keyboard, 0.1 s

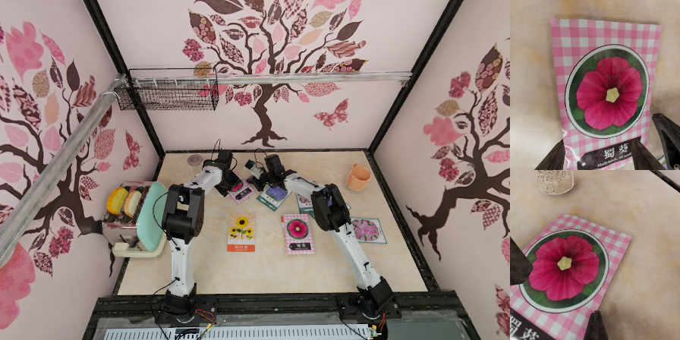R -36 861 662, -77 57 30, 37 1 93, 0. L -113 836 607, 15 92 36, 73 -35 59, 57. Camera 881, 0 76 65, 100 1 0

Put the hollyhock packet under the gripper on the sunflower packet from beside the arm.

L> r1
